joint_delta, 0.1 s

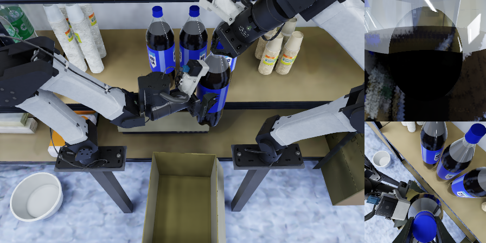R joints 56 60 89 -83 5 7, 128 -100 927, 39 44 -81, 75 -66 0, 28. L joints -78 78 22 50 -17 -2, 128 -96 787, 49 -87 -10, -87 -49 0, 75. Camera -336 -18 1331, 54 1 -84, -1 -100 -1

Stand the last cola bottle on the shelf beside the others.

R500500500500501501472 L502499503494511502460
